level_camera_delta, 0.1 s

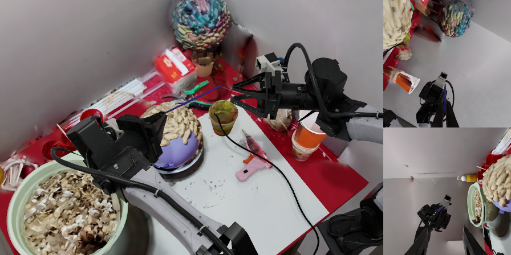R 100 845 614, -100 2 7, 2 100 -2, 42. L -64 830 543, 51 24 83, -26 -87 42, 2. Camera 1138, 0 85 53, 100 0 0

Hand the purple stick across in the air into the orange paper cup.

R481489507502498500499 L500500500500500500498
